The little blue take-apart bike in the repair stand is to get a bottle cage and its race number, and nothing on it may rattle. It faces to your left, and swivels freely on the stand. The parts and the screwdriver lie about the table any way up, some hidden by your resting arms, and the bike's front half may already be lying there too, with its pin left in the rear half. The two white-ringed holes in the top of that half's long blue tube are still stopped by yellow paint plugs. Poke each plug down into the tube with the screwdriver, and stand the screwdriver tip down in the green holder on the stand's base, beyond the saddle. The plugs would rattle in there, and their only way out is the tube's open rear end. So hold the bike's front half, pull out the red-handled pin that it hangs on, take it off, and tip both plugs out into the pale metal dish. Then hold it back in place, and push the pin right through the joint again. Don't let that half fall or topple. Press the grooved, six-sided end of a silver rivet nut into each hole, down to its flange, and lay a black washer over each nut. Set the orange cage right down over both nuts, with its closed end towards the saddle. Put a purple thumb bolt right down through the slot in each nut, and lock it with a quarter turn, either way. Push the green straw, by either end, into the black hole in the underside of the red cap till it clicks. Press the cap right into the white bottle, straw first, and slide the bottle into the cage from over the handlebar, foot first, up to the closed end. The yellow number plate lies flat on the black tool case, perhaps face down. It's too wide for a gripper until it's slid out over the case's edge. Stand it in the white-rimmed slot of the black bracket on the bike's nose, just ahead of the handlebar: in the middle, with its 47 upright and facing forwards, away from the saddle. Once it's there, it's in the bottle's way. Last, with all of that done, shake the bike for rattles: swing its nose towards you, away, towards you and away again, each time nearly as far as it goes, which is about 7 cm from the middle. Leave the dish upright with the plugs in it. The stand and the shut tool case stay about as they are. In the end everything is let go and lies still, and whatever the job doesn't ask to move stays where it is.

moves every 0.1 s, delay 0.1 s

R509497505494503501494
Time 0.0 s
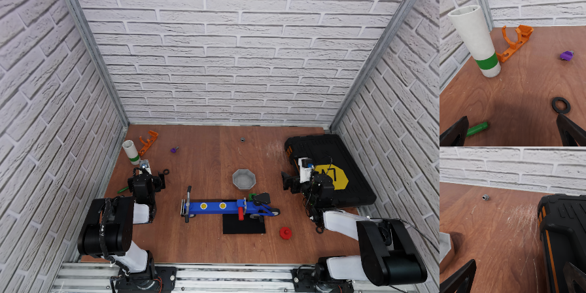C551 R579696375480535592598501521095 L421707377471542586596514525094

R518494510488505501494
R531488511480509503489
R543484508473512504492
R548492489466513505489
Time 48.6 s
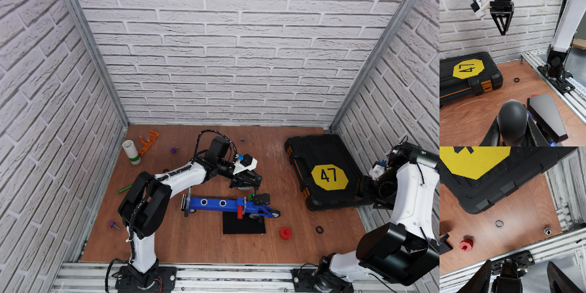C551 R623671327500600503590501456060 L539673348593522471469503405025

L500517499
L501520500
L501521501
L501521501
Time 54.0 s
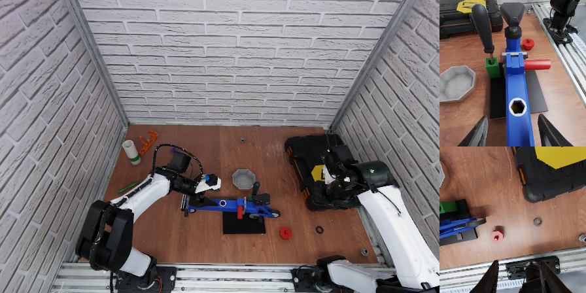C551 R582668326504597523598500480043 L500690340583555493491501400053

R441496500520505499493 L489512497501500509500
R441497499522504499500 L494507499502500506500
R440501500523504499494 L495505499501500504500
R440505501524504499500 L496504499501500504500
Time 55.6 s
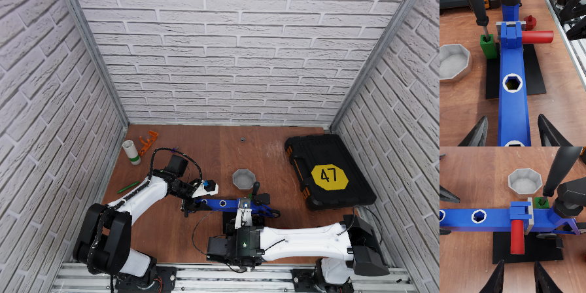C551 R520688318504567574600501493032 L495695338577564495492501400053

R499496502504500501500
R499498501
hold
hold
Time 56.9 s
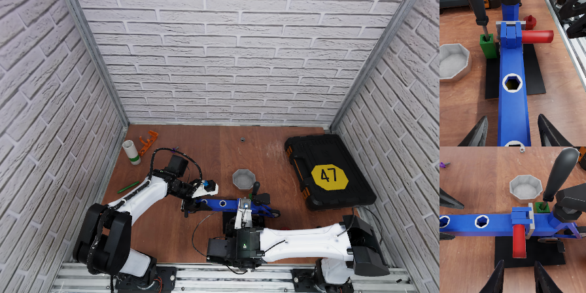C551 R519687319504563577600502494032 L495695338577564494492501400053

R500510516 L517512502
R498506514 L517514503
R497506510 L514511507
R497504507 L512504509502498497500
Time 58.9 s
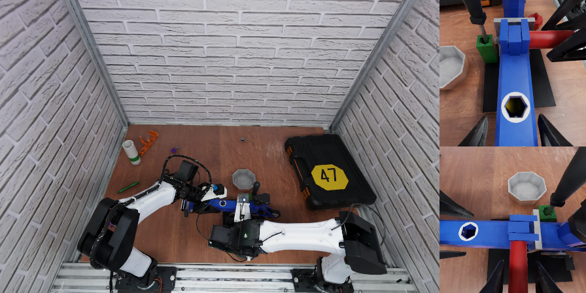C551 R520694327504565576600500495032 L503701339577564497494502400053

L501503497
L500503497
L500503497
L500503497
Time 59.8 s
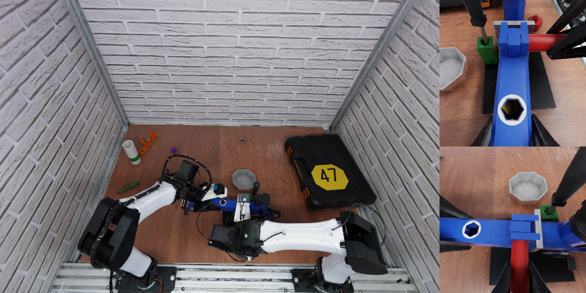C551 R520694327503565576600502494017 L504700339577563497494502400035

R501499500500500499484 L499504497499501501466
R501499500500500499484 L499504497499501501466
L499504497499501501466
L499504497
L499504497
L499504497
L499504497
L499504497
L499504497
L499504497
L499504497
L499504497
L499504497
L499504497
L499504497
L499504497
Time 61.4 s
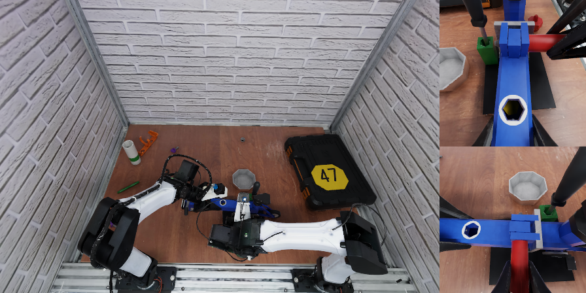C551 R520694327503566575600502494017 L504700339577563496494502400035

L500503498
R501500500500500500490 L501501498
L501500499498500502490
L502498500
R500501497 L502498500
R499501494 L502498500
R498501491 L501498500
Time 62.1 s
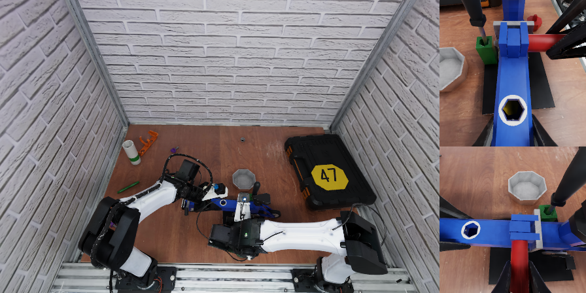C551 R520694327504566575600501494017 L504700339577564496493501400034

R499500490 L501498501
R498501488
R497501489 L500498502
R496501490 L499499503
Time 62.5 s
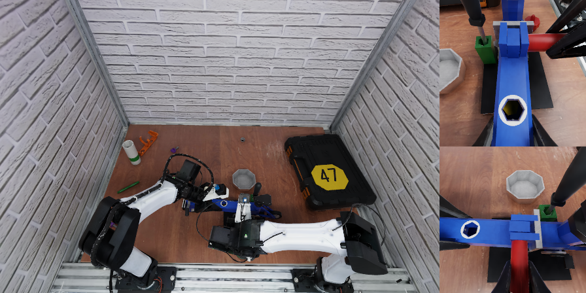C551 R521693325505566575600500494017 L505700338577564494492501400034

R495501492 L498499504
R495501493 L499499504
R495501493 L499499505
R495501493 L499499504
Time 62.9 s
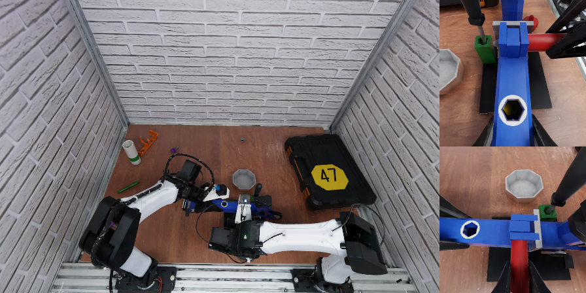C551 R521693325506566575600499493017 L505700337576564493491500400034

R495501493 L498499504
R495501494 L498499504
R495501494 L498499504
R495501494 L498499504
R495501494 L498499504
R495501494 L499499504
R495501494 L499499503
R495501493 L499499503
R495501494 L499498503
R495501494 L499499503
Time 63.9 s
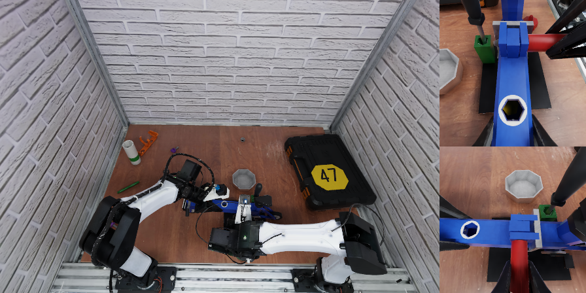C551 R521693325506566575600500493017 L505700337576564493491499400034

R495501494 L499499503
R495501494 L499499503
R495501494 L499499503
R495501495 L499499503
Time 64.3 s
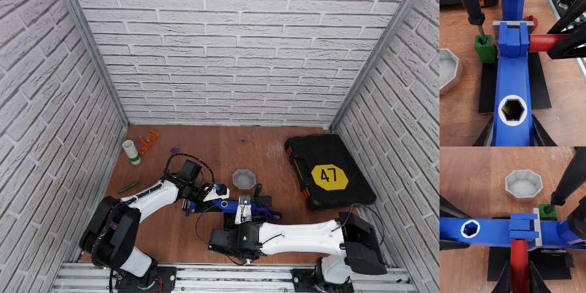C551 R521693324506566575600500493017 L505700337576564493491499400034

R496501496 L499498503
R495501496 L499499503
R495501496 L499499503
R496501497 L499499503
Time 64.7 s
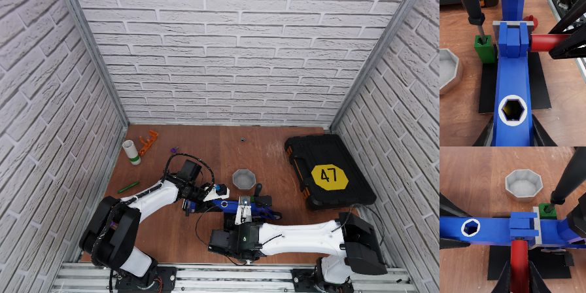C551 R521693324506565575600500493017 L505700337576564493491499400034

R496501497 L499499503
R496501497 L499499503
R496501498 L499499503
R496501498 L499499503
R496501498 L499499503
R496501498 L499499503
R496501498 L499499503
R496501499 L499499503
R496501499 L499499503
R496501499 L499499503
R496501497 L500499502501498500490
R496501495 L501499500502497500490
R496501491 L500500501502497500490
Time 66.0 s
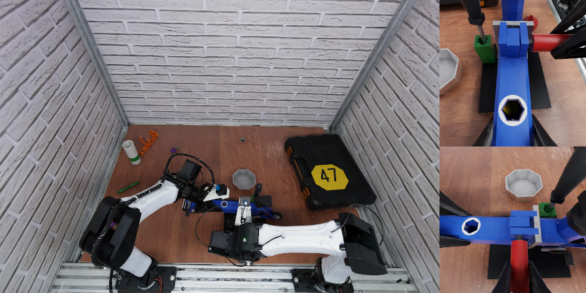C551 R521693323506565576600500493017 L505700337576564493491499400034

R496500487 L500500501502498500490
R495500486
R496500492
R495501499500503504490
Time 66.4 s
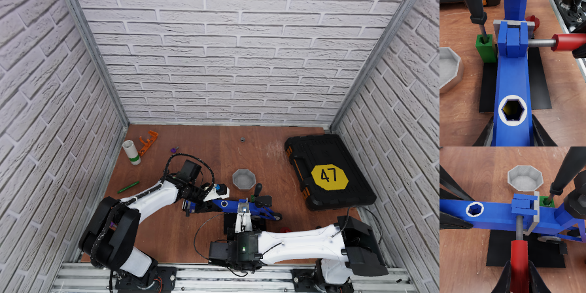C551 R521693318504565576600497497017 L505700337576564494493499400034

R497502500500503504490
R500504500500504502490
R502505500500504501490
R503505503500505500490
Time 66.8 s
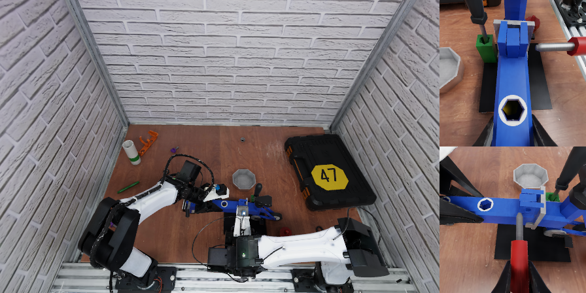C551 R518692315501565576600501498017 L505701337577564495494499400034

R505505506500505500490
R505505508500505500490
R505505508500504500490
R505505508500504499490
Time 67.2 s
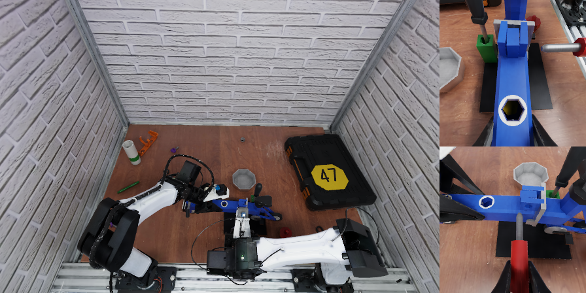C551 R518692314501565576600502498017 L505701337576564495494500400034

R505505508500504499490
R505505507500503499490
R504504506
R504503505
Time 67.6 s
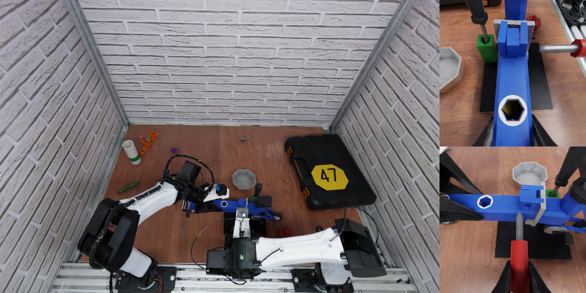C551 R518693315502565576600501496017 L505701337576564495494500400034

R502503503
R501503501
R501503500
R501502500
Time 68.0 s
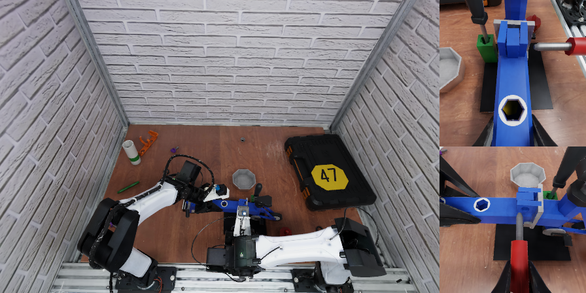C551 R519693315503565576600501495017 L505701337576564495494500400034

hold
hold
hold
L501499499
L502499499500502500490
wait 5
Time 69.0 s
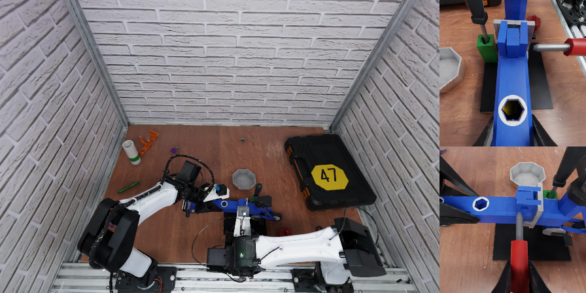C551 R519694315503565576600501495017 L505701337576565495494500400034

hold
hold
hold
hold
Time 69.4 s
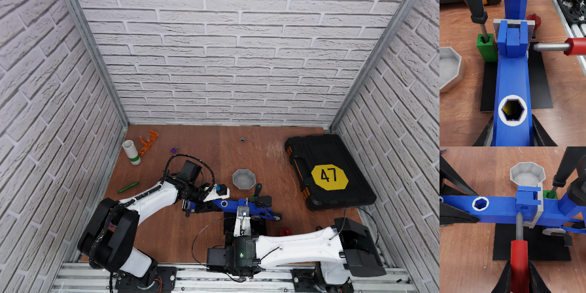C551 R519694315503565576600501495017 L505700337576565495494500400034

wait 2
L498500500
L494500501
L491499501500501498490
L489498501
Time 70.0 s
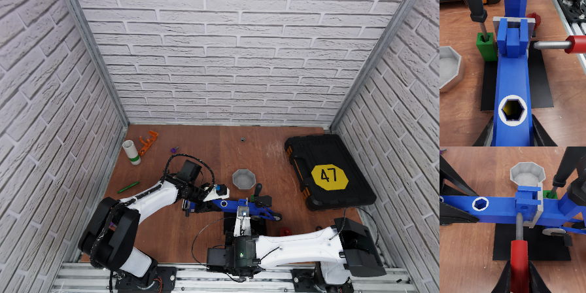C551 R519694315503565576600501495017 L504701338575566495493501400034

L488497499500502497490
L488496498499502497490
L490495495499503496490
L492493493498503496490
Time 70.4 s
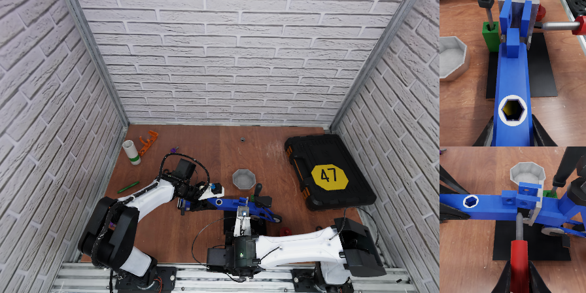C551 R519694315503565576600501495017 L498702340574567498495502400034

L495492492498504495490
L496492491498504495490
L497490492498504494490
L497490492498503494490
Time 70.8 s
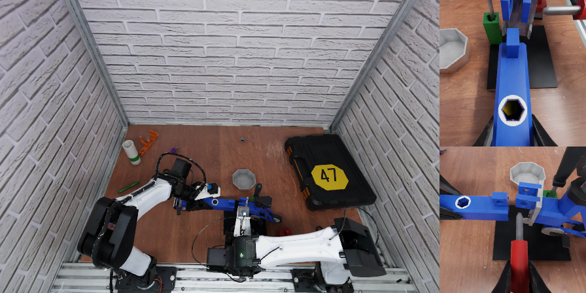C551 R519694315503565576600501495017 L495703340573569497495502400034

L500489492498503493490
L504489492498503493490
L506488491498504493490
L506488491497504493490
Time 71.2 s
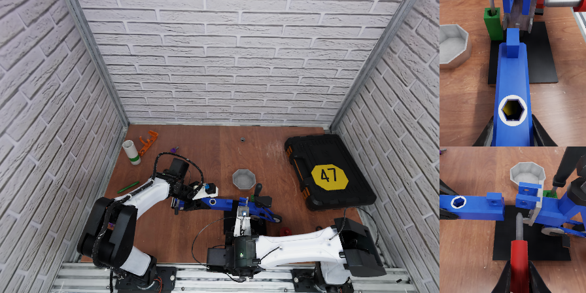C551 R519694315503565576600501495017 L493703341572569498495502400034

L506488491497503493490
L507488492497503493490
L506489492498503493490
L506490494498502494490
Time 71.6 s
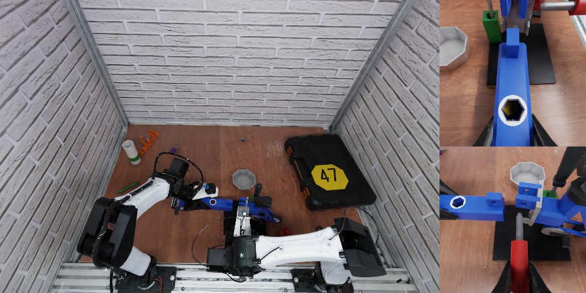C551 R519694315503565576600501495017 L494703340573568496494502400034

L504492496499502495490
L503494498500501497490
L501495499
L500497500
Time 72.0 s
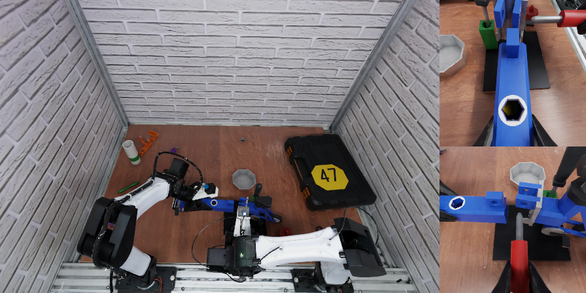C551 R519694315503565576600501495017 L495701339576564494492500400034

L500498501
hold
hold
hold
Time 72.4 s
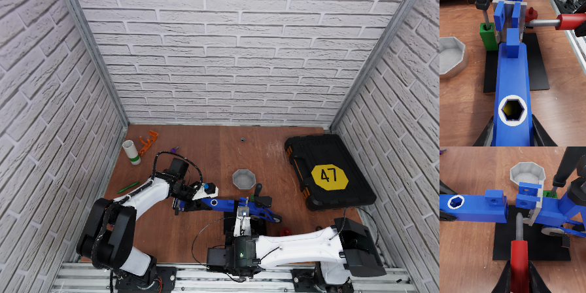C551 R519694315503565576600501495017 L495700339577564494492500400034

L498500507498495500490
L497500513496491501490
L497500520491485501490
L499500526488480501490
L505501528484478500490
L510503528481477499490
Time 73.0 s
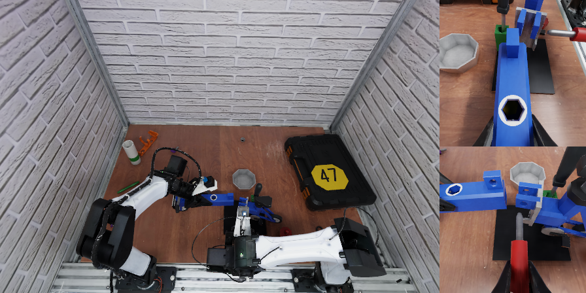C551 R519694315503565576600501495017 L495698343578563499504493400034

L516501530480477498490
L520498532480477496490
L523496534481478495490
L522497535483479495490
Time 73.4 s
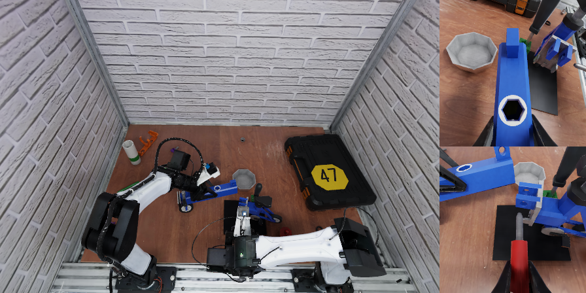C551 R519694315503565576600501495017 L500695352581559504525473407034

L519500531485481496490
L517505527488484497490
L515510523490487499490
L513513521492489500490
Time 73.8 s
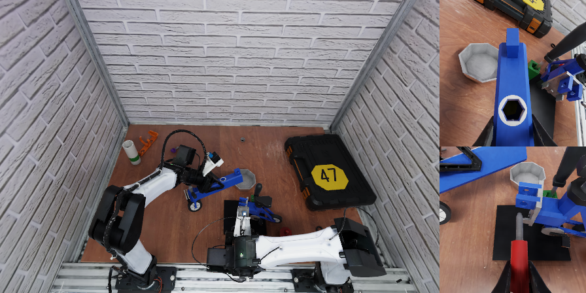C551 R519694315503565576600501495017 L505694358583556507534460415034

L511513519494491500490
L510511517496492501490
L509510517497492501490
L509510517498493501490
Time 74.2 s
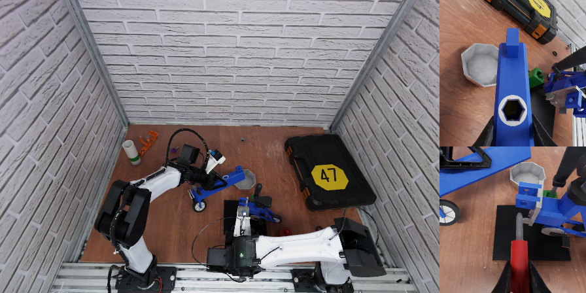C551 R519694315503565576600501495017 L508695361583555508539452421034

L509511516498493501490
L508511515499494501490
L506510513500495502490
L504508512501496502490
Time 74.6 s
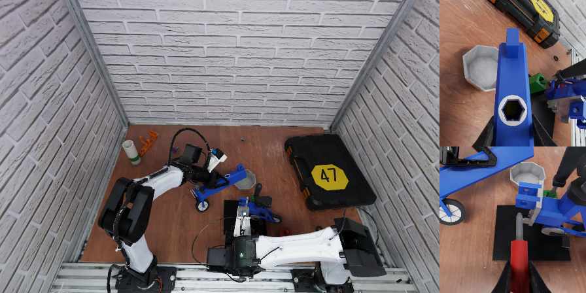C551 R519694315503565576600501495017 L510696363583555508541449424034

L503507511502496502490
L503508510502496502490
L502509509502497502490
L502509509502497502490
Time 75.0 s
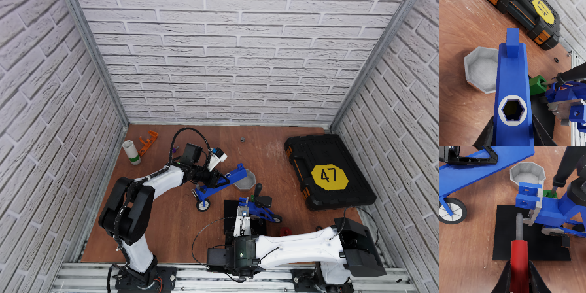C551 R519694315503565576600501495017 L510696364583555510542450425034

L502508507501497502490
L501506505
L500502502
L500501501
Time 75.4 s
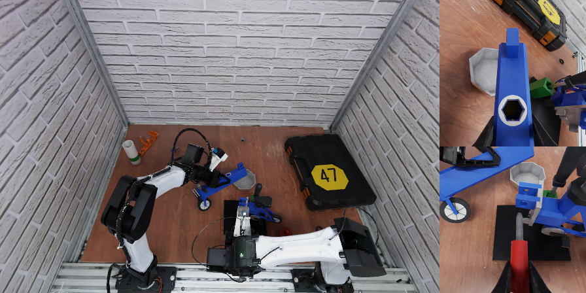C551 R519694315503565576600501495017 L511698365582556512545451425034

hold
L500501499
L500502498
L500502498
L500502498
L499502498
L499502498
L499502498
L500502498
L500504498496501501490
L501507498493501502490
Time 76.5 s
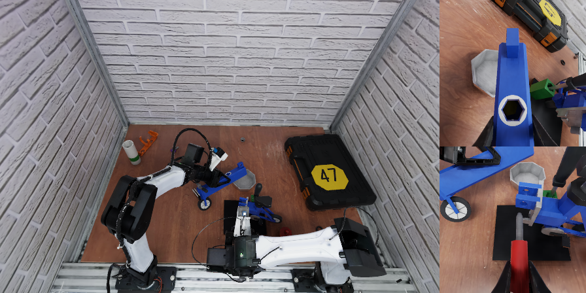C551 R519694315503565576600501495017 L511698366582556513545451425034

L503509499488501504490
L506507501485502505490
L507504501484502505490
L506505499482502506490
